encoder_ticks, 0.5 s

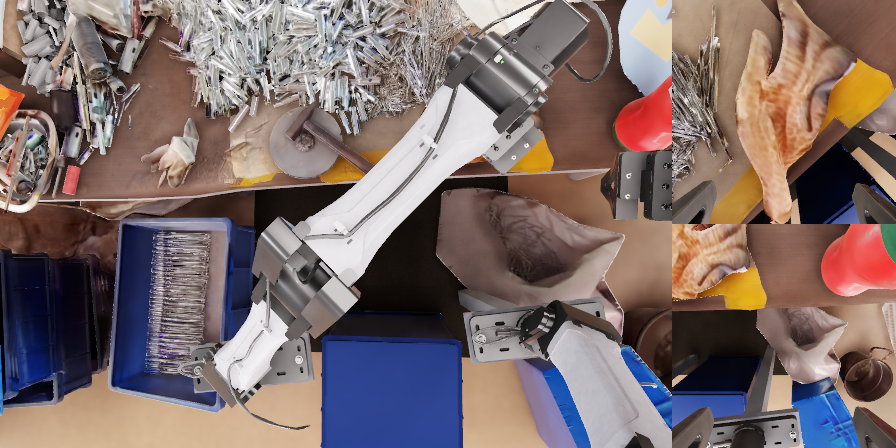R joints -31 68 71 -82 -3 -23, 188 -331 200, 19 -3 -98, -13 -99 1, 91. L joints -53 139 135 -73 1 1, 314 -181 102, 12 -18 -98, -81 -59 0, 92. Camera 146 -23 699, 10 11 -99, -14 -98 -13
1694,2820,2857,1117,2009,1786,91,1450,3625,3587,1212,2062,2056,92

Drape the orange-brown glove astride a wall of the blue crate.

1694,2820,2857,1117,2009,1786,92,1448,3631,3589,1200,2056,2055,92
